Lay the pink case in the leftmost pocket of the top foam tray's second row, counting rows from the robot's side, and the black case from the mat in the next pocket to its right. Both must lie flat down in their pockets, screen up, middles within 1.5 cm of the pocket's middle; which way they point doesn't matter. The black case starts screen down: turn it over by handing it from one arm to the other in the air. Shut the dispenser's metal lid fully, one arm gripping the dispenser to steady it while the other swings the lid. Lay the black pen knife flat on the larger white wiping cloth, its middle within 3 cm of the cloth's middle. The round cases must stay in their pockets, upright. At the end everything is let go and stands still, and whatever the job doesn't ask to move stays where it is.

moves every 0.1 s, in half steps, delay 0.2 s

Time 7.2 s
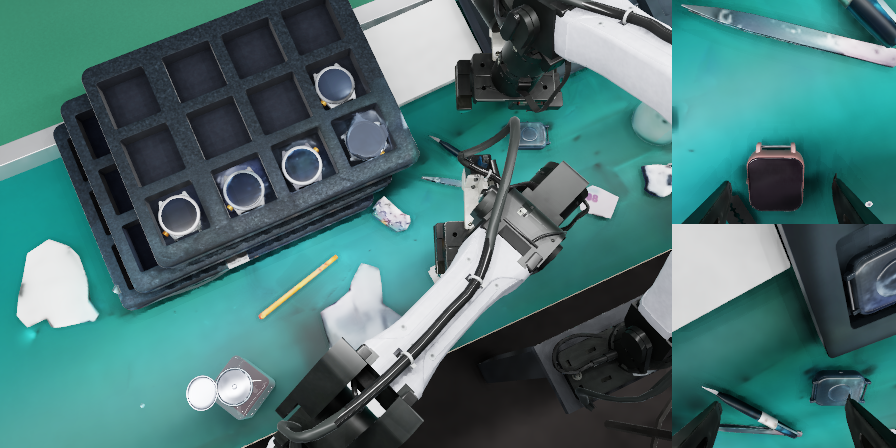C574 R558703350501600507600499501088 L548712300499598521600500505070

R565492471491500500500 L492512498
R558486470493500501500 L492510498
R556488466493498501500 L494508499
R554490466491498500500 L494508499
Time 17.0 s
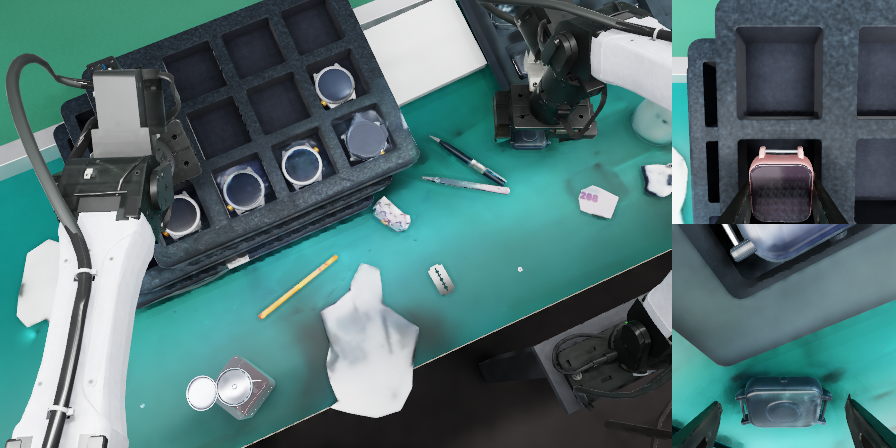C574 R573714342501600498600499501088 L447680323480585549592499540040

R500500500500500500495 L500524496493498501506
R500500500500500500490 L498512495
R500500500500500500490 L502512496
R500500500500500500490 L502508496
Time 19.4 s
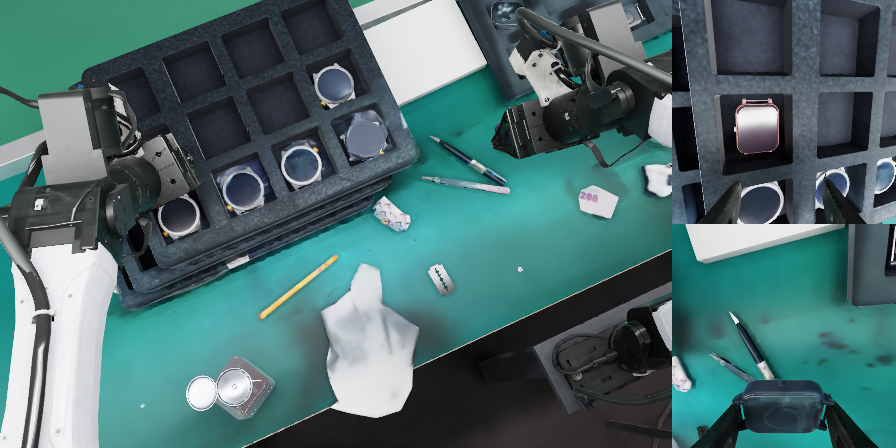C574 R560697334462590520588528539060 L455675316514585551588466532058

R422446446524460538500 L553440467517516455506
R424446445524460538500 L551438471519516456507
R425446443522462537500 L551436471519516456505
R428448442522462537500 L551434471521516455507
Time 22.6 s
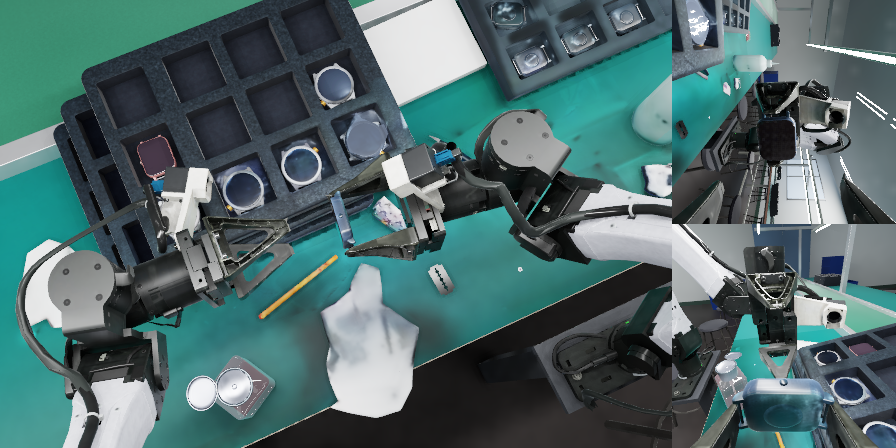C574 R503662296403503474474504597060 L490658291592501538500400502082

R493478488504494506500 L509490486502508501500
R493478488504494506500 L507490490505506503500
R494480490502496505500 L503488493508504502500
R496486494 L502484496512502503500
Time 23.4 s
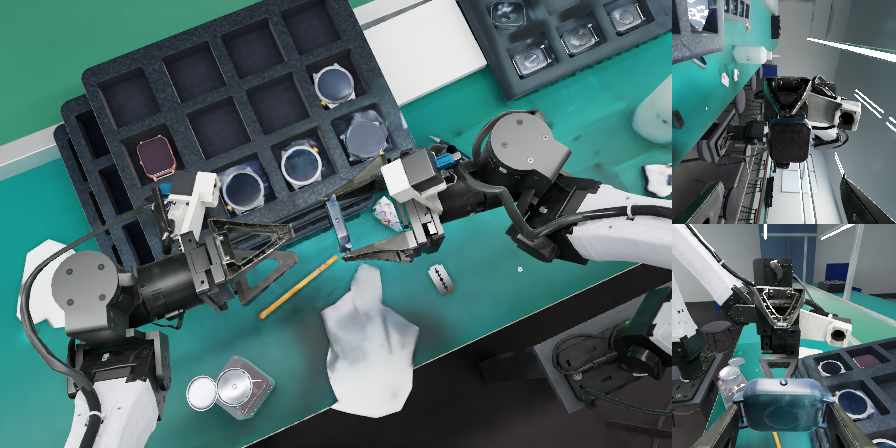C574 R502659294404501472472501596060 L491658289594500535499400503082

L499494502
L499496502
L499496502
L499496502
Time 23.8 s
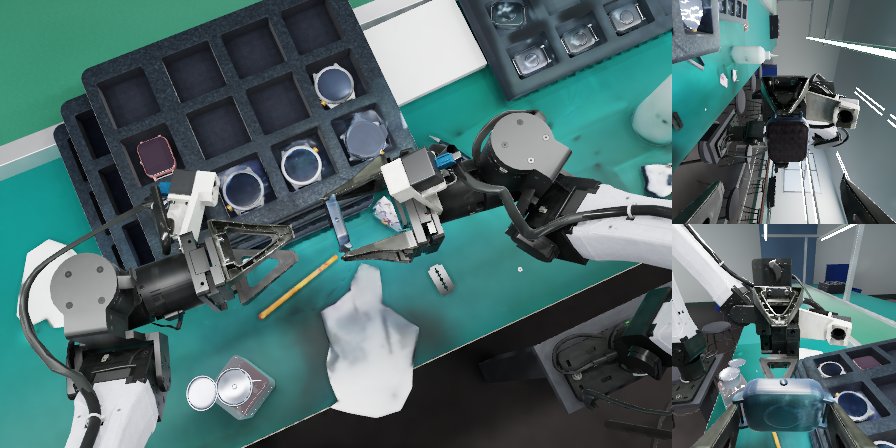C574 R502659294404501472472501596060 L491658289594500535499400502082

L499496502
L499496502
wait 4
L518498509
L534494516496500500500
L542494520
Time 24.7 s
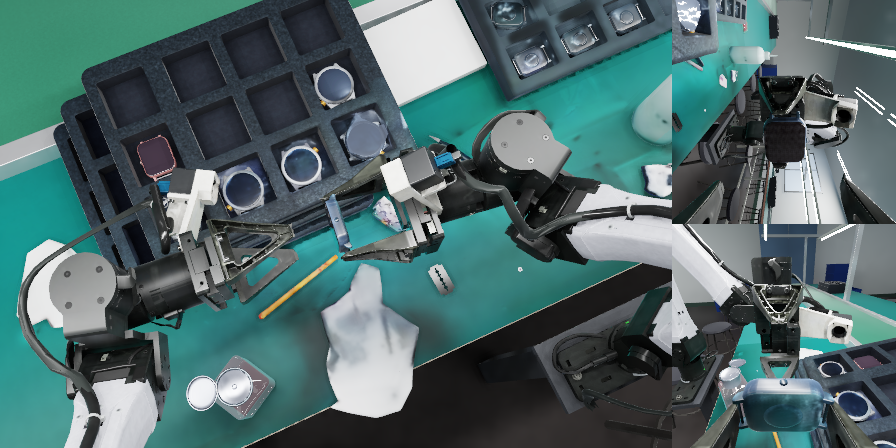C574 R502659294404501472472501596060 L493656289594500533499400501082

L526500521496494500500
L518508522496492500500
L518512522496492500500
L518514522494492499500
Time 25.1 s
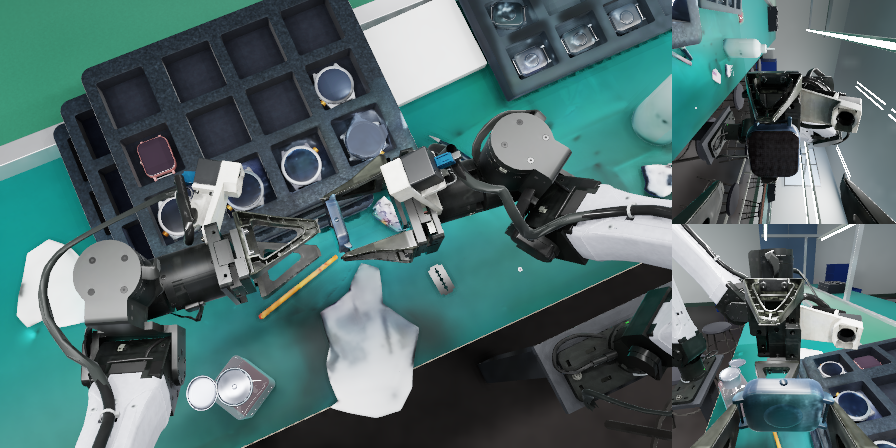C574 R502659294404501472472501596060 L498655290595500532499400501082

L516518523493492501500
L513520524493492501500
L509520522493494501500
L509522522493494501500
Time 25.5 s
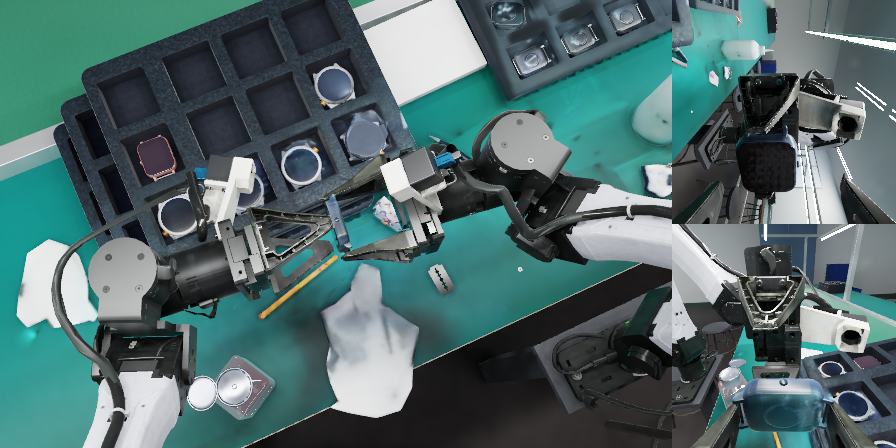C574 R502659294404501472472501596060 L502654291595500532500400501082

L512526521491494500500
L509528519491494500500
L504528520491494500500
L499524517493494501495
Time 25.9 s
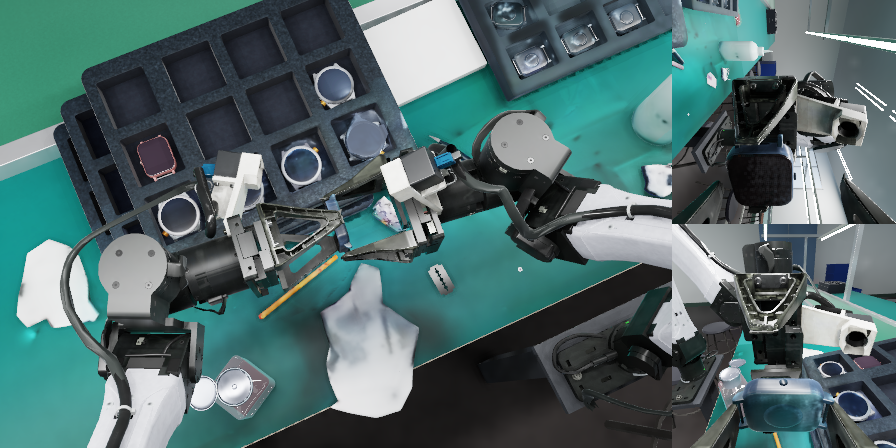C574 R502659294404501472472501596060 L504654292595500532500400501082

L499524515493496501495
L499522515493496501490
L499522515493496501490
L499520511494496499490
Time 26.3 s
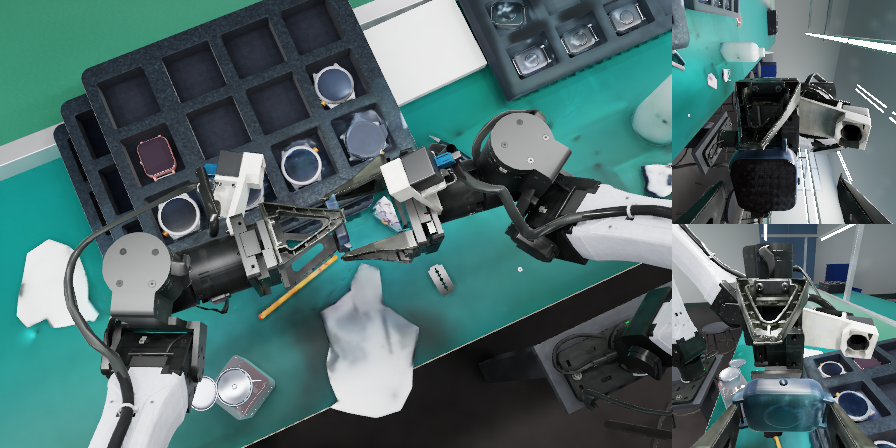C574 R502659294404501472472501596060 L504655293594500533500400502072

L499514506497498501490
L499508502497498501490
L500504500500500500490
L501502498500500500490
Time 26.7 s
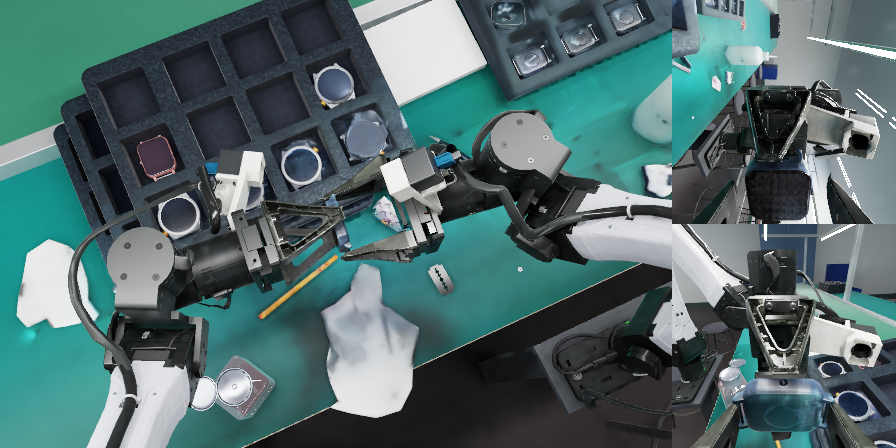C574 R502659294404501472472501596060 L504656294594501535500400504057

L501502498500500500490
L501502498500500500490
L501502498500500500490
L499502497500500500490
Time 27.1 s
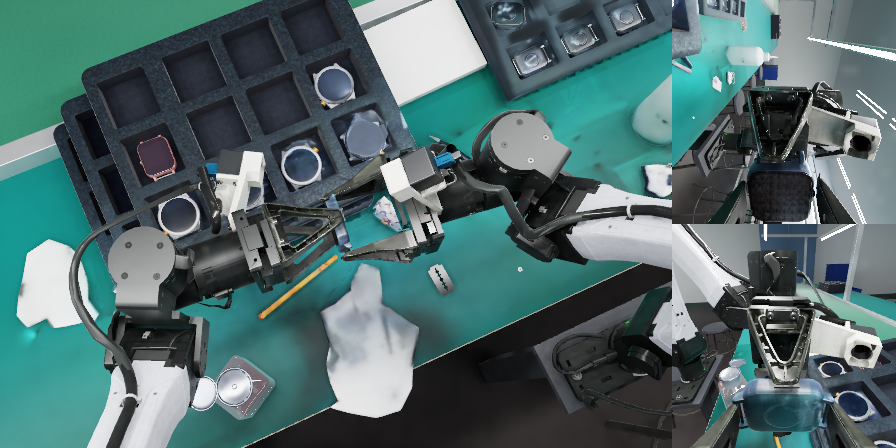C574 R502658294404500472472501596060 L504656294594501535500400504043

L499502497500500500490
L501502498500500500495
L501502498500500500495
L499502497500500500495
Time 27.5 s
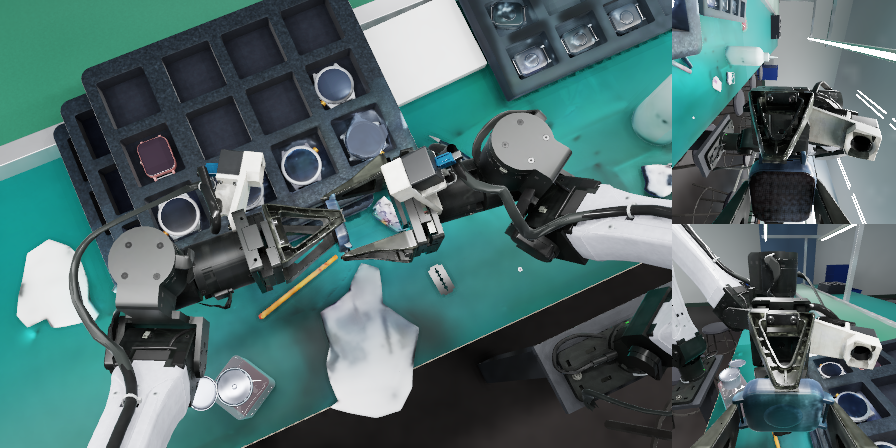C574 R502658294404500472472501596060 L504656294594501535500400504042

L501502498500500500505
hold
hold
R500500500501500498517
R500500500501500498517
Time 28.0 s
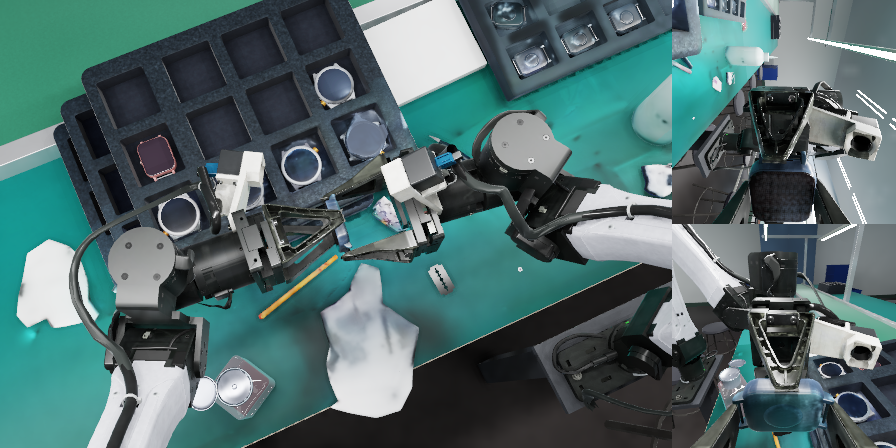C574 R502658294404500472472501596060 L504656294594501535500400504042

R500498500500500500510
R500494500
R500494500
R500494500
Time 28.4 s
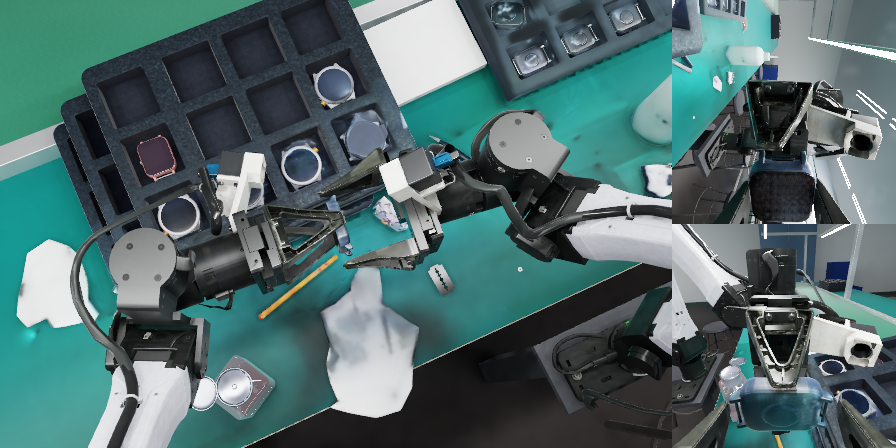C574 R502659294404501472472502596075 L504657294594501535500400504042

R529496509501502498500 L480502500498498508500
R558500518501504494500 L461502497499494517500
R562498518501504494500 L462484496509496518500
R566510520501510485500 L456454515532492531500
R561532520495516469500 L456454528532492539500
R563538532496522465495 L451464543534488549500
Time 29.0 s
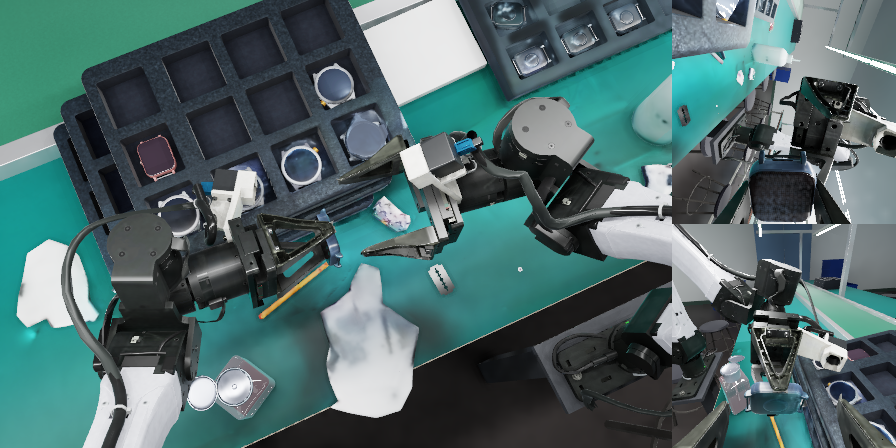C574 R509658297403506475475506597075 L500663292592515536508403521042

R557528542506524469495 L446466559541486554500
R551524557510526469490 L444476567537486557500
R549526561511526468490 L442490572528486557500
R547530564514526467490 L439504573519484558500
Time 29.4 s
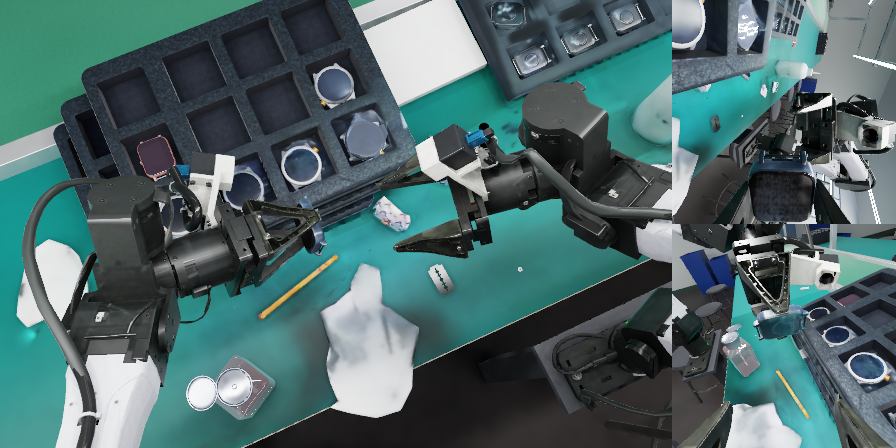C574 R519667301406529483489520597068 L495661297584535542530406517042

R549536565512526466491 L439508573515482558500
R549540565511526463490 L441506569513480557500
R551548566507526461491 L443506566510480558500
R552556569504526458490 L443506564507480556500
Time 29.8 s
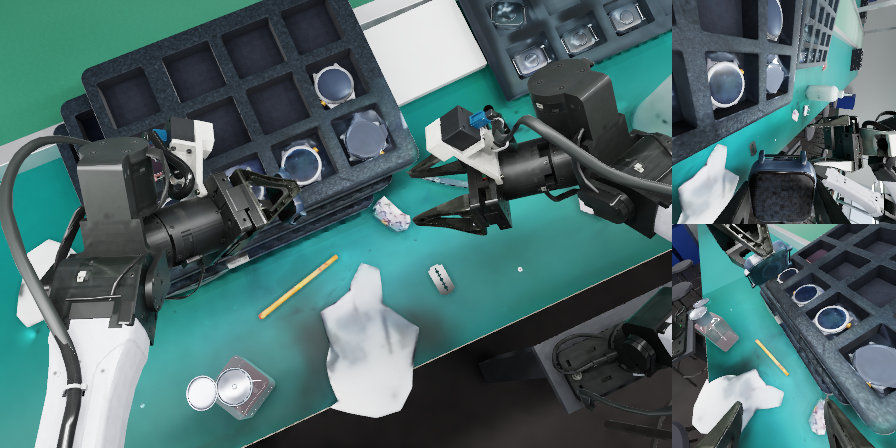C574 R528674309414551496508521597051 L486664308565557550557420517042

R554560568503528457491 L449508562504482557500
R554562568502528454490 L446506563504482557500
R559562567502528454493 L444506562504482557500
R561564568500528453500 L442506561504480557500
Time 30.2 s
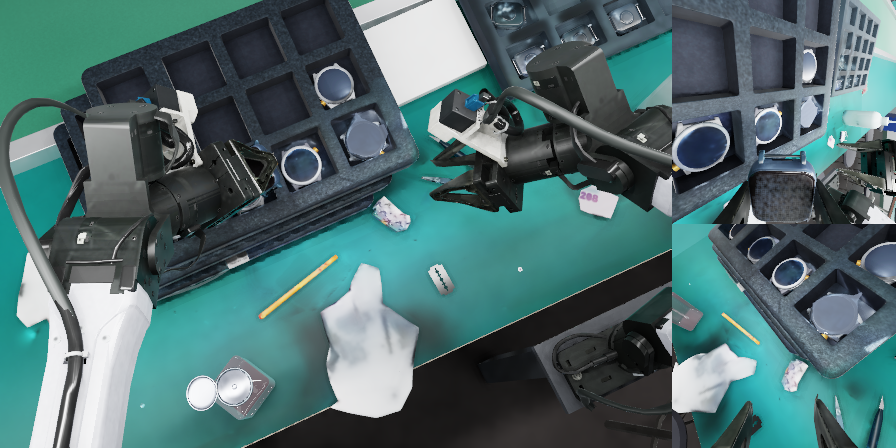C574 R535682318429570505525519595037 L479667316542573554576439523042

R563566567498528453500 L441506560502480556500
R546546548500520467500 L455500543503484541500
R544544543499520469500 L456500541502484538500
R543542540497520468500 L458498538503484537500
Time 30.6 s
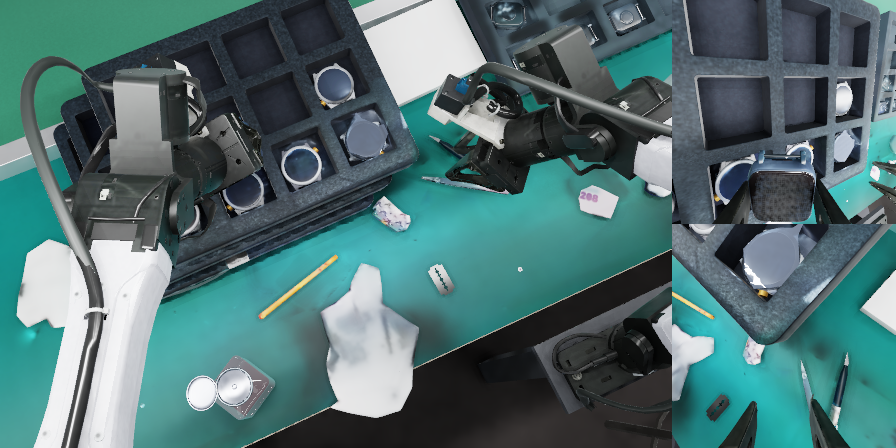C574 R542691325445583511539514591036 L474670323522580556586457528042

R541544539497520470500 L463496540504486535500
R539544534496520471500 L467500533500488533500
R536538528495520473500 L471498528501488531500
R531534523496518476500 L475494526502488528500
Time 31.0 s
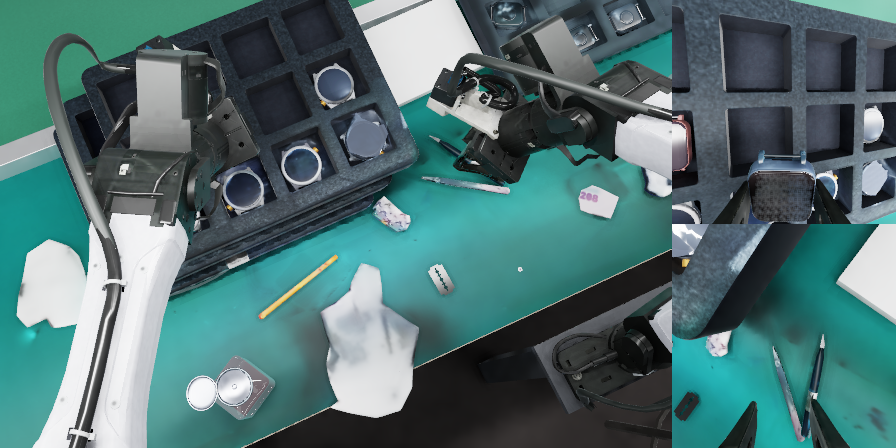C574 R546696330458590513546508589036 L470672328505582556590472533042

R526530519496518480500 L477494520502490525500
R523526513495516482500 L479492517501492521500
R518520509495512487500 L482490514502494514500
R514520507495512487500 L485492513502494514500
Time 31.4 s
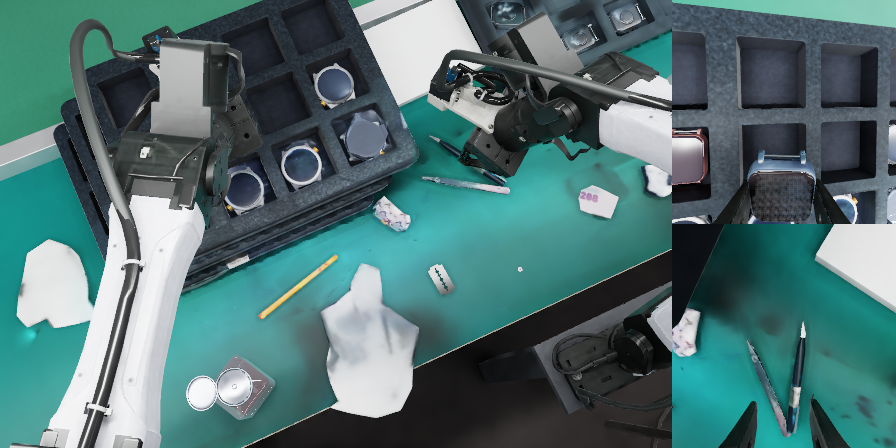C574 R549700333469594515552504585036 L467673330493582556591483537042

R513522506495512487500 L490492513501492516500
R511526505494512484500 L491494514500492518500
R510524502494510484500 L490496513501492516500
R509518500496508489500 L489492510501494512500
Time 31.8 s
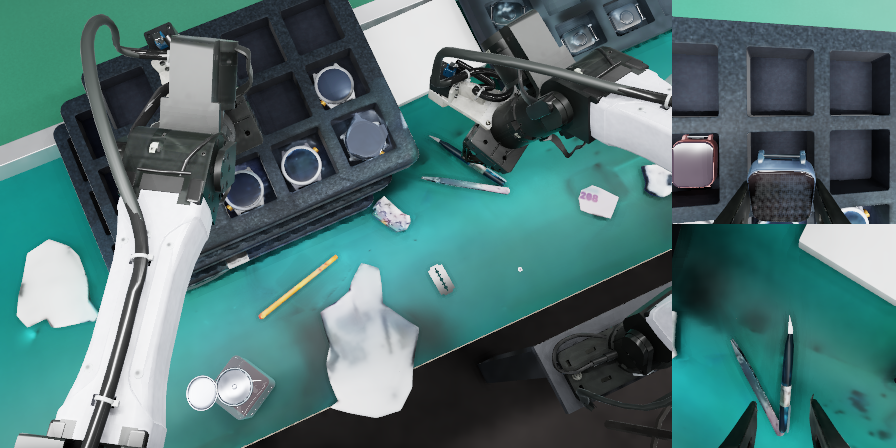C574 R550702334476596515557501582036 L467673331485582556592490539042

R507512499497506492500 L489490508503494508500
R508508497498504495500 L491488509502496505500
R506508496497504496500 L494490508
R506510496497504496500 L496490509
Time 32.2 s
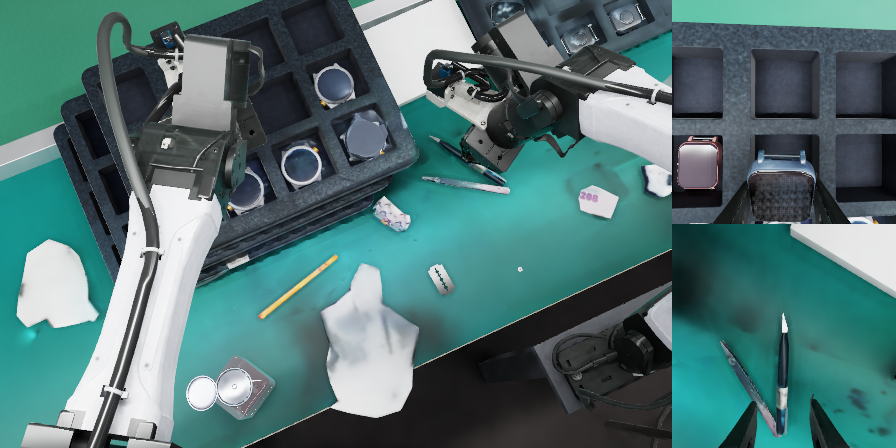C574 R550703335478596515558500582036 L466674331481581555591494540042

R504508495 L497494505
R504508495 L498496504
R504508495
R504506495
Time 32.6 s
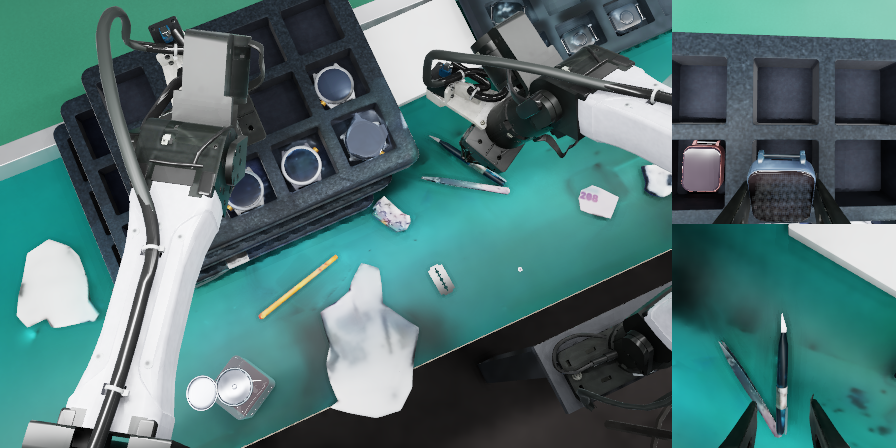C574 R550703335479597515559500581036 L465672332480581556591494541042

R502504496
R502504496
R502504496
R502502496
R502502496
R502502496
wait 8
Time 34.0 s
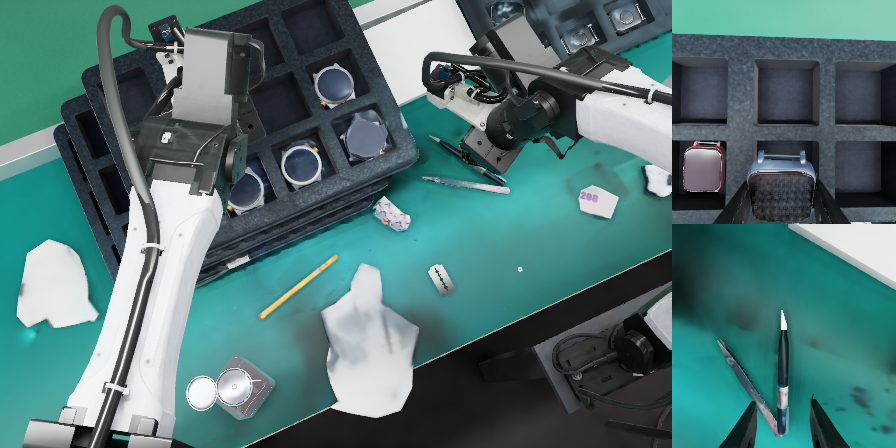C574 R551704334480597515559500581036 L465672332480581556591495541042

hold
R496520503 L504518500496500498500
R491540505500504500500 L511536501492500498500
R490552506 L510552502489500499500
R491554505 L508558502487498499500
R495542506 L502550501489498499500
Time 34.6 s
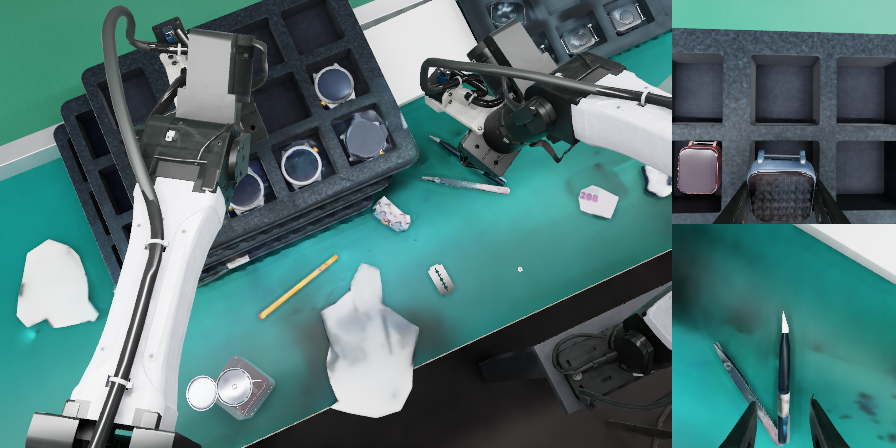C574 R550710334480597515560500580036 L466677333480583552591497541042

R495532506 L500542500491498500500
R497520507 L501528498494500499500
R497514505 L501520498
R496510505 L500512496
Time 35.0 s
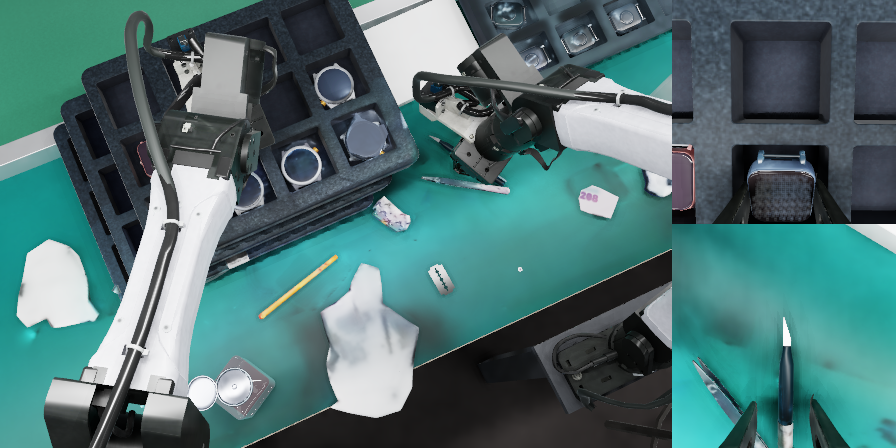C574 R550714334481597514560501580036 L466683333479585549591499541042

R496508505 L501510494496500498500
R497508505 L502510492
R497508505 L504510491
R497508505 L504510491
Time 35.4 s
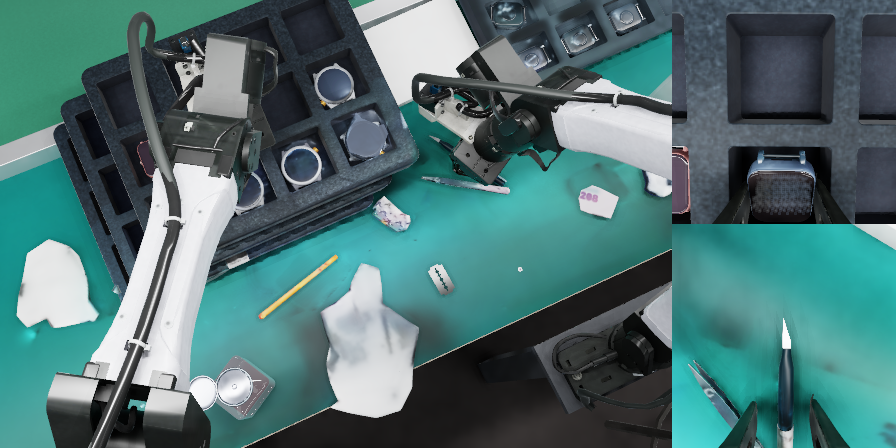C574 R549715335480597515560500580035 L467683333479585548591499541042

R498508504 L502510490
R498508504500502500495 L502510492496500500514
R499508502498502499495 L500510491496498500507
R502508501498502499490 L501510494
R502506501498502499490 L504510495
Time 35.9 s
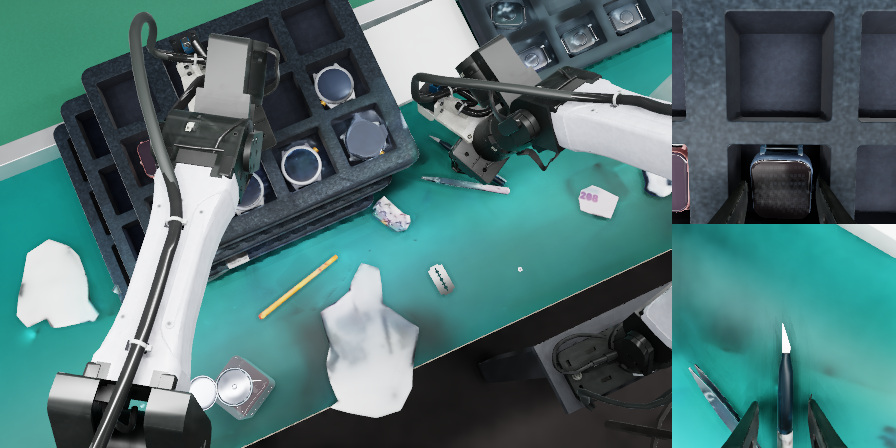C574 R549715335479597515561501580031 L466683333478585548591500541050

R504508500499500497490 L504510495
R504508500499500497490 L504510495
R507508499499500497490 L504510495
R509508500500502496492 L504508495
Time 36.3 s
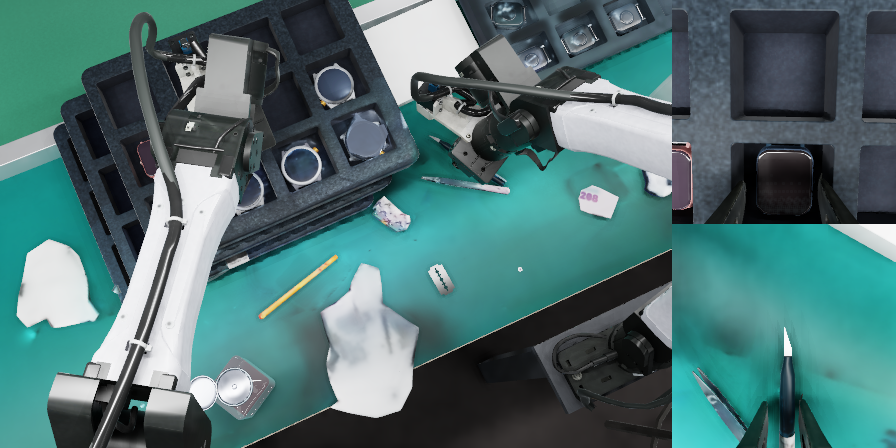C574 R548715335478596515561502580016 L466683333478585548591500542049

R510508502500502496494 L504508495
R510508502501502494494 L504508497
R510508502501502494495 L502508496
R510508502501502494495 L502508496
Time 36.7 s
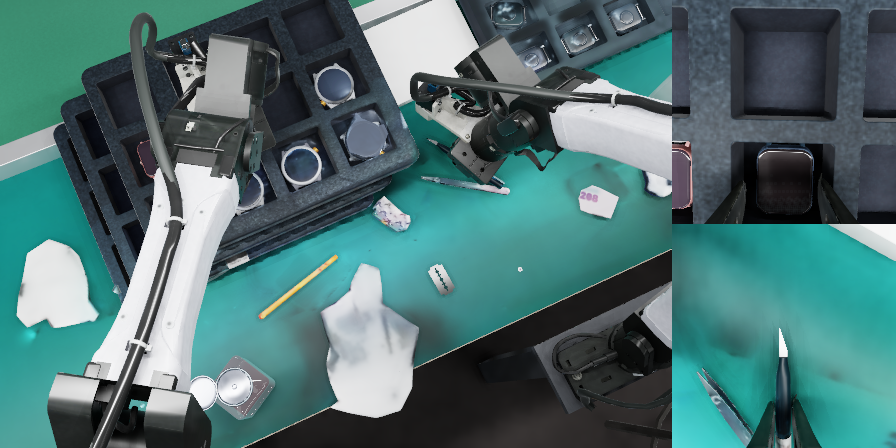C574 R548715335478596514561502579011 L466683332478585547591500542049

R512478499500504496505 L502508496
R512448497502506496500 L502506496
R509444500504506497500 L501506498
R504428486508512506500 L501506498
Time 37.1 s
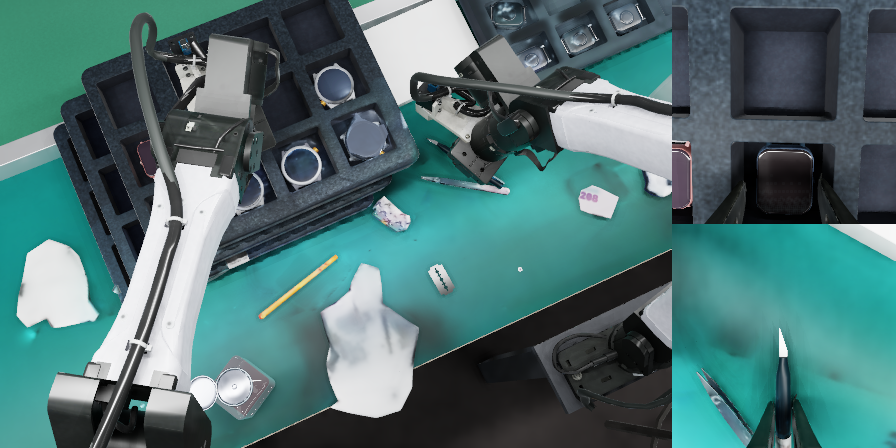C574 R549714334480597512561502579011 L466684332478585547591500542049

R498414472514520513500 L501506498
R496408456517524517500 L501506498
R497426437511526514500 L501506498
R496446428506526510500 L501504498
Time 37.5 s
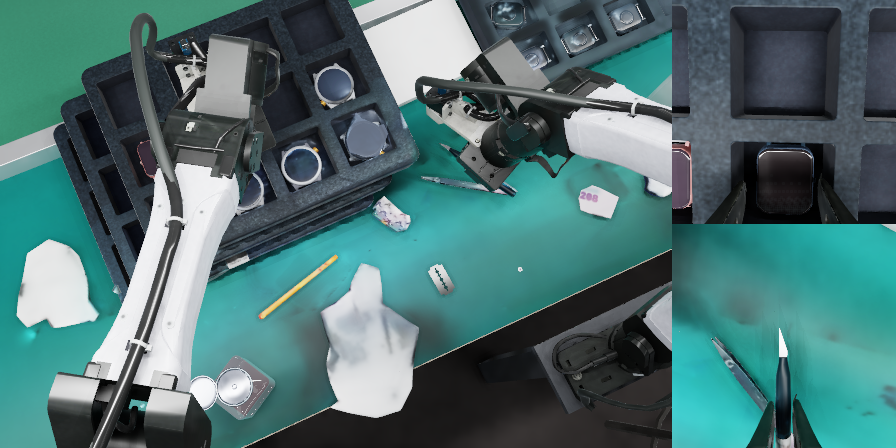C574 R551706328481597516567501575011 L466684332478585547591500542049

R496456423505526509500 L501504498
R485460424505528509500 L501492498501502498500
R475464426505530509500 L500480496505502498500
R469470430505530509500 L500468496508502497500
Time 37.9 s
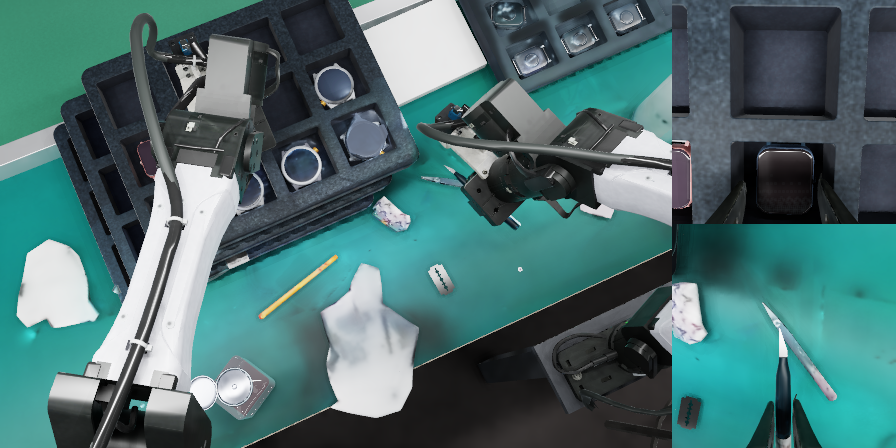C574 R549702315481596519573501569011 L466684332478585547591500542049

R464476435503532508500 L500456496510502498500
R457478440503532508500 L501444494512502497500
R453478445503532508500 L499432493514502498500
R444482449504532506500 L500428482515506496500
